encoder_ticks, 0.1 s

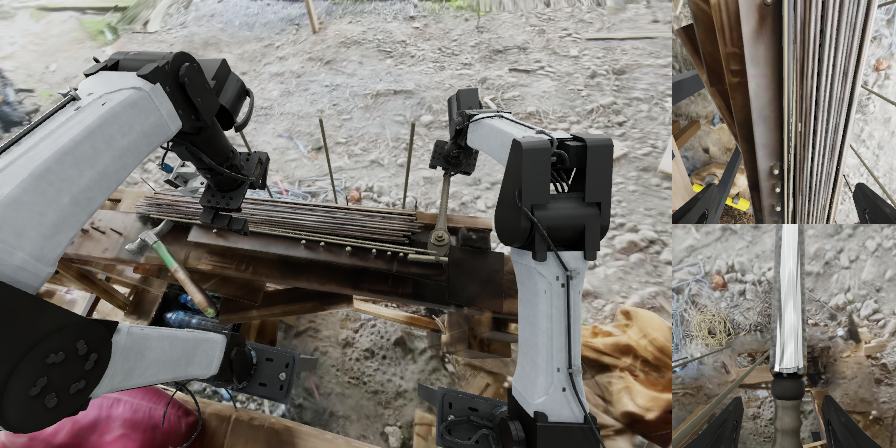R joints 10 151 118 -37 5 16, 568 -140 -58, 36 -2 -93, -11 -99 -2, 57. L joints 2 87 76 -80 1 -88, 257 240 156, -1 -1 -100, 100 1 -1, 94. Camera 54 2 563, 42 18 -89, 20 -97 -10
2167,3762,3391,1630,2103,2228,57,2075,3043,2918,1139,2057,1047,94

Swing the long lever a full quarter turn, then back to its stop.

2175,3729,3389,1585,2120,2225,95,2075,3043,2918,1139,2057,1047,94
